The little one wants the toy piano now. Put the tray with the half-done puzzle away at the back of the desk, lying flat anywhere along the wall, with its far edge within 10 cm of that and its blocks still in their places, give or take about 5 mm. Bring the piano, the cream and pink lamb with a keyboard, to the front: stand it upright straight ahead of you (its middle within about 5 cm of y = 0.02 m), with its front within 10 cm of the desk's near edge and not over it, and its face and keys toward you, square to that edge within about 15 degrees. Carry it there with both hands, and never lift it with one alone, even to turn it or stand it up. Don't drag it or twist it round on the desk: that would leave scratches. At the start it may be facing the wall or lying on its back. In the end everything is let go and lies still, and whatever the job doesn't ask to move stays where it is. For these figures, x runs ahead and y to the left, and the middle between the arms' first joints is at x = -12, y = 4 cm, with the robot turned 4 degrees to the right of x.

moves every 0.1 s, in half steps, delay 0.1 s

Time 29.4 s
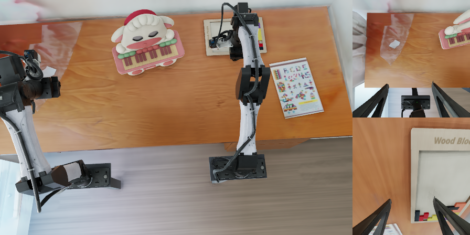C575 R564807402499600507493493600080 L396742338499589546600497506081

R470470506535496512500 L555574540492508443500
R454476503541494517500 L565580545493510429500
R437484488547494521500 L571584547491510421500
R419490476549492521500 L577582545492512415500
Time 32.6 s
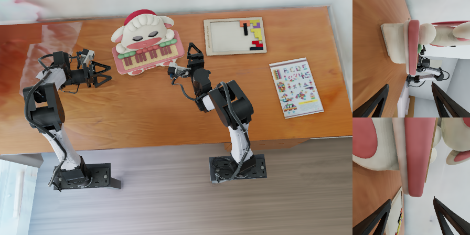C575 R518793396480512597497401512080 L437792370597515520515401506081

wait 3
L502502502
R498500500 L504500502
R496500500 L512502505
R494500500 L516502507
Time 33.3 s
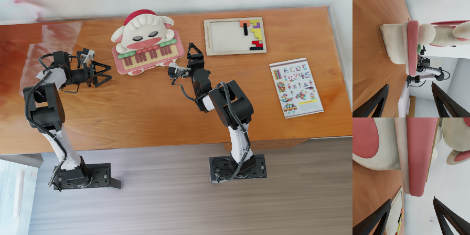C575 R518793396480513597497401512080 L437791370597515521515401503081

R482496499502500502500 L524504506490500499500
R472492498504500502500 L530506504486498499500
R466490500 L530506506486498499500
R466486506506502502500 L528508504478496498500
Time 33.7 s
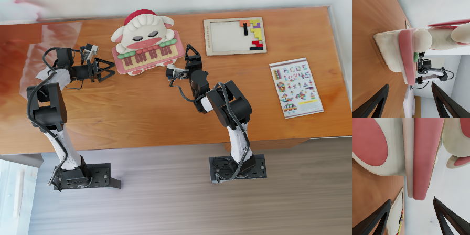C575 R515794395479513597496401513080 L441791374597514520515401495081

R469482512506504504500 L524508508478496500500
R471482516506504504500 L521512510478494500500
R475482514506504504500 L519514509482494503500
R479484515504504504500 L518520507482494503500
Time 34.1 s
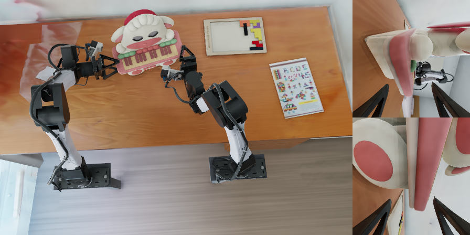C575 R510794394479512597496401512080 L446790377597514519514401497081

R483486513 L510526503482494503500
R487484513 L506524502484494503500
R491486511 L502522500488494503500
R493488512 L500518500492496503500
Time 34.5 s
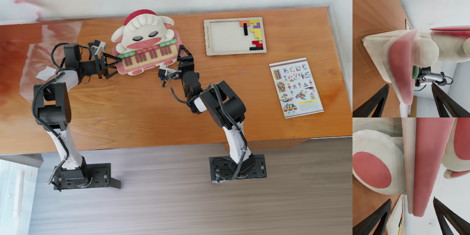C575 R508794395480512597496401511080 L448791378597514519514401501081

R493488512 L498516498492496503500
R493488512 L498516498494496502500
R491486511 L498512500496496502500
R493488510 L498512500494496504500
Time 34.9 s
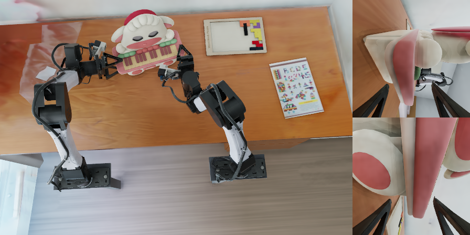C575 R508794395480511597496401511080 L448791379597514519514401502081

R496494504 L498514496492496503500
L498512496
L498508498
hold
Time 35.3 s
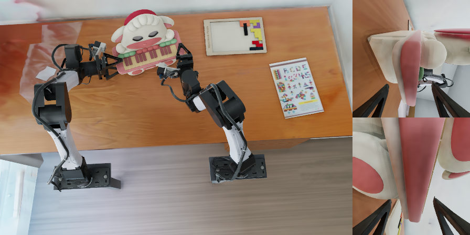C575 R507793396480510597497401510080 L448793378597516520516401505081

hold
hold
R500500500500500500460 L500498498500500498460
R500500500500500500460 L500498498500500498460
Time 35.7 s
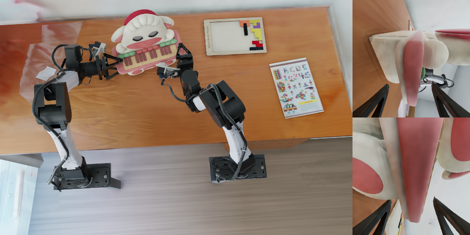C575 R507793396480510597498401510069 L448793378597517520516401505070

R500500500500500500460 L500498498500500500460
R500500500500500500460 L500496500500500500460
R500500500500500500472 L500498500502500500470
R500500500500500500475 L498504502500498502474
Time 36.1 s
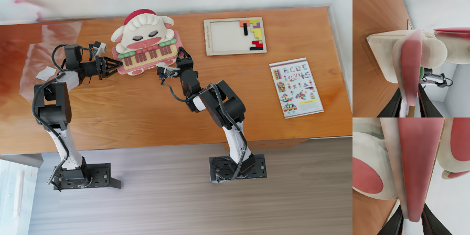C575 R507793396480510598498401510026 L448793378597515520515401505027

R500500500500500500475 L498504502500498502474
R500500500500500500475 L498504502500498502474
R500492500 L498496502
R500484500 L500488502
R500468500 L500470500
R500452500 L500454500
R503440492 L500444496
R505434484 L503440492508502501490
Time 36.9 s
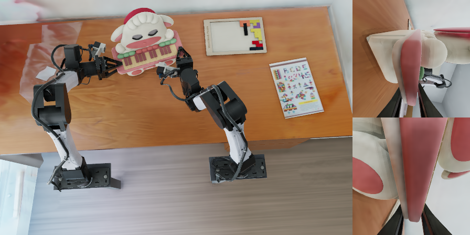C575 R507792396480513597497401513026 L448791377597516520515401509027

R508430465508504501490 L503440480512504501490
R514424447510506501490 L506436466516508501490
R519430423512508501490 L510442449522512502490
R522432407514510501490 L512448437528514502490
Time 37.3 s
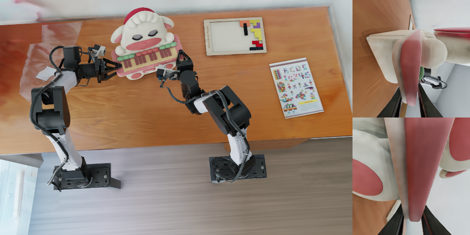C575 R507790390482518597498402517025 L448788372597517517514403518027

R526436390516514499490 L515454425534516502490
R526436380516514499490 L518456415536516501490
R529440372516516497490 L518458411538518501490
R529444370516516499490 L520460409536518501490
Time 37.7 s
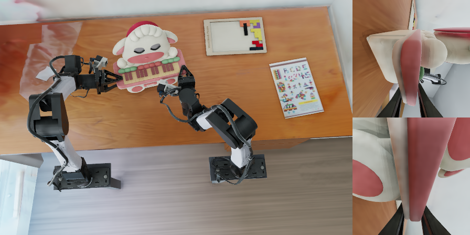C575 R510788371488517598498402517024 L450787357598517511514403520027

R531450368516518499490 L522464411538520501490
R531454368514518499490 L522468409536518501490
R529458370512518499490 L522472411534518500490
R527464374510516499490 L522474413532518500490
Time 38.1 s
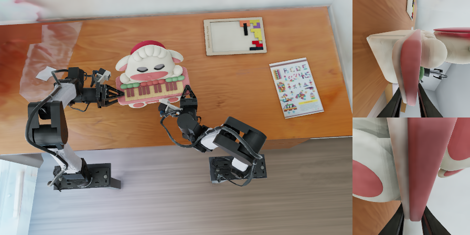C575 R514785349497513599499401513024 L453784340599515503515402515027

R523468401508514501490 L519478435530516500490
R517472429508510501490 L515482453528512500490
R511478455506506502490 L512484473526510502490
R504480470506504504490 L507482484524508502490
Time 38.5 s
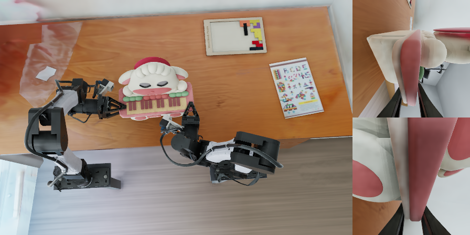C575 R517783333504511599498401511024 L455784329599514498514402511027

R501488482 L507490492524506502490
R499498488 L504500496524504502490
R499516492 L504516498522504502490
R498532496 L504530502520504503490
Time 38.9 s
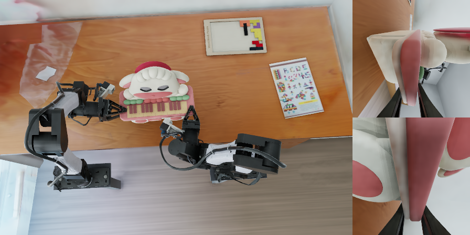C575 R517784330505510599499400510024 L455785327599514497514402510027

R498536498 L504536502520504503490
R500534498 L504538502516504501490
R500524498 L506528502516506501490
R500518498 L504522502518506501490
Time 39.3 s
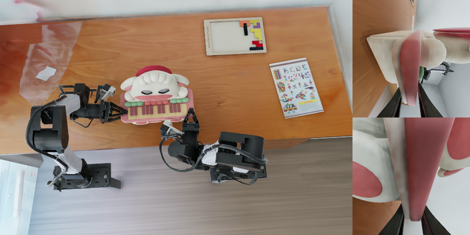C575 R517791330506509599500400509024 L455791326599515497515401509027

R500510498 L504512502516504501490
R500508500 L504510502514504503490
R500506502496496498490 L504508502512504503490
R498508502496494498490 L504506502512504503490
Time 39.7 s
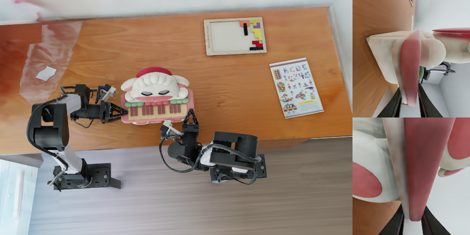C575 R518791330507507600500400507024 L455792326599513497514401507027

R498506502496494500540 L504506502512504503540
R498508502496494498540 L504506502512504503540
R502506500496496498540 L504502502508504501540
R508502501498500496518 L502494504504500496516
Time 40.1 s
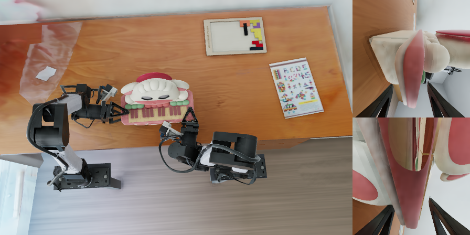C575 R516792330504509600500400509065 L456794326598518495518402502067

R510500501500502498511 L501492508502498494509
R508496501 L502488506
R506494500 L502488506
R504494500 L502488504
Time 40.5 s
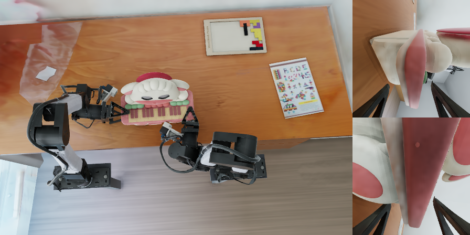C575 R517793330503510599498400510079 L456794326598518495518402500079

R502494500 L500490504
R510496499 L492490499
R516498495 L486492495
R521498493 L480496497506500500500
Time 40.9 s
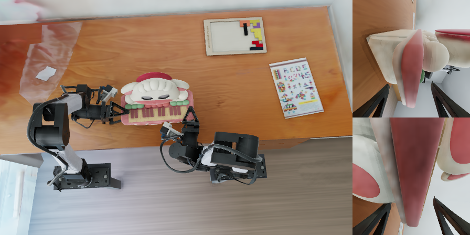C575 R517792330503509600499400509079 L456793325599516495516401504079

R523498494 L476498500514500501500
R524496494 L470500500516500501500
R524496494 L468502498518500501500
R525494492 L468506494520502503500
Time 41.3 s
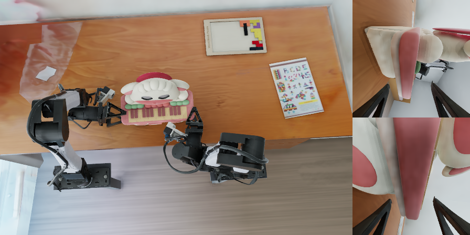C575 R521792329503510599498401510079 L453791323599513495514401509079

R525496492 L468508492522504506500
R525494490 L467508488520504505500
R525496488 L465508486516504505500
R523494488 L467508484514506505500
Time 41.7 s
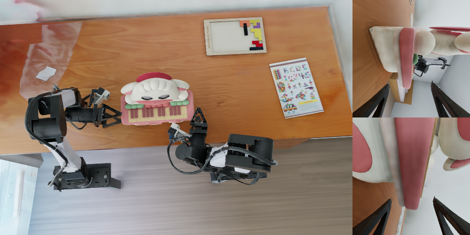C575 R525792328504510599497401510079 L449790322599513497513401506079

R521494489504502504500 L471508484514506505500
R515494493504502506500 L479508488512508507500
R508496495 L487508491510508505500
R504498496 L491508491506506504500
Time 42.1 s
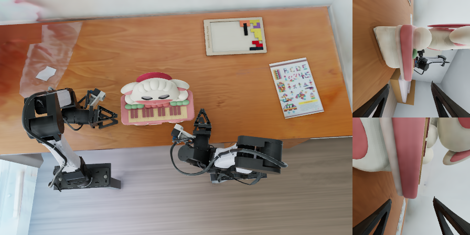C575 R528791327504510599499401510079 L446790321599513498514401502079

R502498496 L490508493504506504500
R502498496 L492506493502504504500
R502498496 L492506493
L492506495
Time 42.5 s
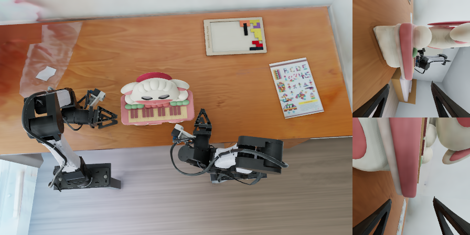C575 R528791327504510599500400510079 L446790320599514497514401500079

L496504496
hold
hold
hold
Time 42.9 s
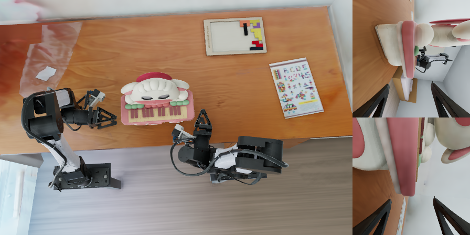C575 R528791326505509599500400509079 L445791320599515495515401499079

hold
hold
hold
hold
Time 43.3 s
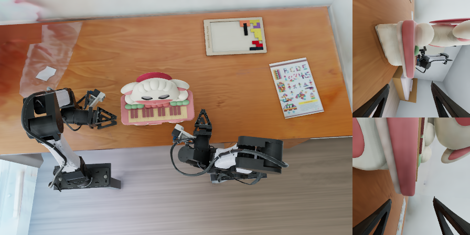C575 R528791326505509600500400509079 L445791320599516495516401499079

hold
hold
hold
hold
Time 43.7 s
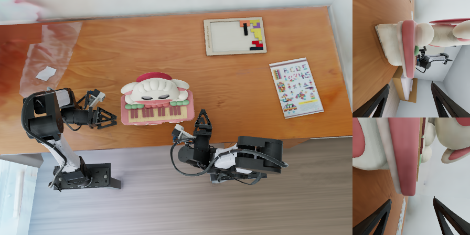C575 R528791326505509599500400509079 L445791320599516495516401499079

hold
hold
hold
hold
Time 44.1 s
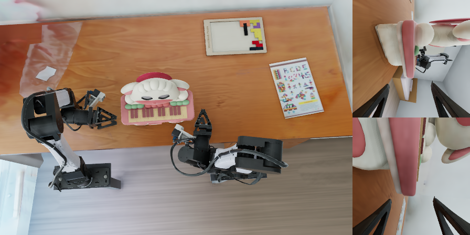C575 R528791326505509599500400509079 L445791320599516495516401499079

done
